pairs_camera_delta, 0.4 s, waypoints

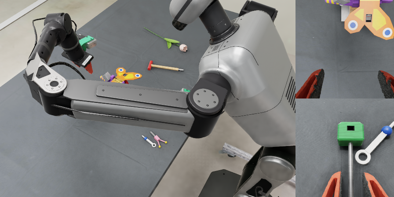R 143 53 1265, -77 40 49, 4 -74 67, 21. L -235 -110 1056, 14 47 87, 82 43 -36, 54. Camera 983, 0 -67 -74

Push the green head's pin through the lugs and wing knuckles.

R: position x=-1 y=+1 z=+0 rotation rx=+0.2 ry=-0.2 rz=+0.2 grip=-21 | L: position x=+0 y=+0 z=+0 rotation rx=+0.0 ry=+0.0 rz=+0.0 grip=+1
